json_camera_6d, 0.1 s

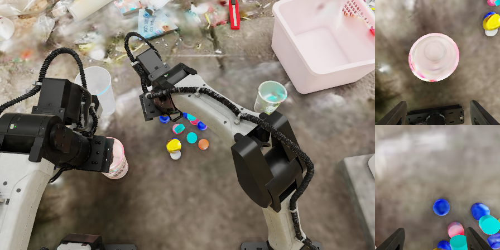R -70 -47 824, -17 13 98, 95 -23 20, 68. L -202 69 646, 6 23 97, 99 8 -8, 69. Camera 817, 0 -41 -91
{"right": {"position": [-0.070, -0.047, 0.824], "rotation": [-0.254, -0.964, 0.083, 0.952, -0.234, 0.197], "gripper": 0.068}, "left": {"position": [-0.202, 0.069, 0.646], "rotation": [0.101, -0.970, 0.223, 0.993, 0.083, -0.085], "gripper": 0.069}}

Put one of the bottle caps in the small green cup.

{"right": {"position": [-0.066, -0.033, 0.845], "rotation": [-0.297, -0.939, 0.174, 0.942, -0.258, 0.215], "gripper": 0.062}, "left": {"position": [-0.209, 0.081, 0.647], "rotation": [0.090, -0.962, 0.259, 0.996, 0.084, -0.035], "gripper": 0.064}}
